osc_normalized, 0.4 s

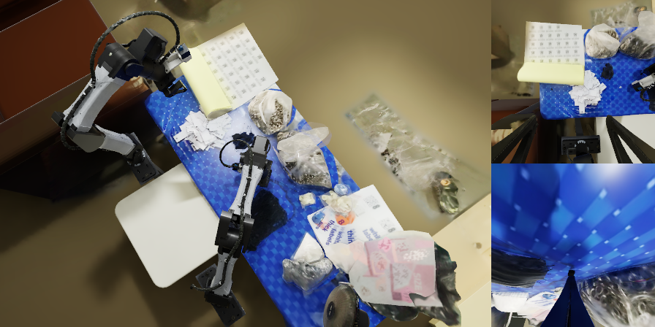R 384 -48 37, 23 -21 -95, 77 64 4, 0. L 282 350 314, 47 -1 -88, -3 -100 0, 93. Camera 185 -204 1256, 13 20 -97, 83 -56 0

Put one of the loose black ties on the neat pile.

[0.002, 0.003, 0.002, 0.003, 0.007, 0.002, 1.00, 0.000, 0.000, 0.000, 0.000, 0.000, 0.000, -1.00]
